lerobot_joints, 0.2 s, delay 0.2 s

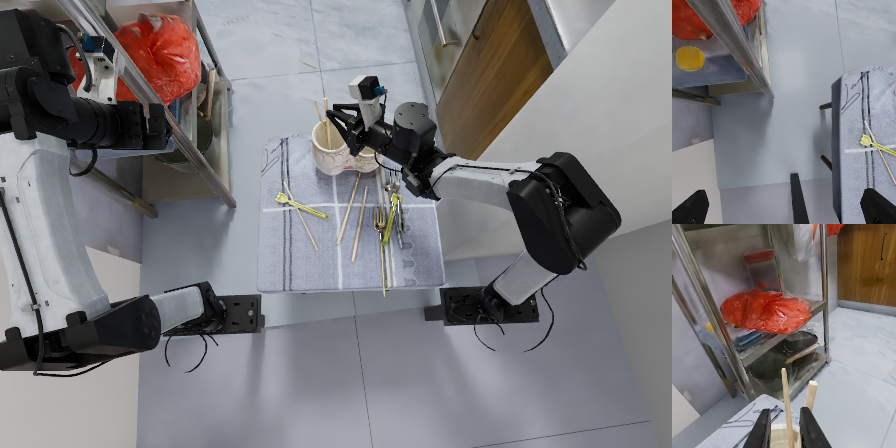R joints 36 103 50 45 -15 8, 386 26 195, 62 78 -13, 76 -63 -17, 20. L joints 12 77 97 -83 5 12, 281 353 310, 46 1 -89, -2 -100 -2, 95. Camera -43 43 804, 30 -2 -96, -4 -100 1
{"right_j1.pos": 35.8, "right_j2.pos": 102.8, "right_j3.pos": 50.1, "right_j4.pos": 44.8, "right_j5.pos": -15.5, "right_j6.pos": 7.5, "right_grip.pos": 21, "left_j1.pos": 12.0, "left_j2.pos": 77.4, "left_j3.pos": 97.3, "left_j4.pos": -82.8, "left_j5.pos": 5.3, "left_j6.pos": 11.9, "left_grip.pos": 100}

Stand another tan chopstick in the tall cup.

{"right_j1.pos": 31.9, "right_j2.pos": 93.5, "right_j3.pos": 48.5, "right_j4.pos": 27.7, "right_j5.pos": -27.2, "right_j6.pos": -7.3, "right_grip.pos": 22, "left_j1.pos": 12.0, "left_j2.pos": 77.4, "left_j3.pos": 97.3, "left_j4.pos": -82.8, "left_j5.pos": 5.3, "left_j6.pos": 11.9, "left_grip.pos": 100}
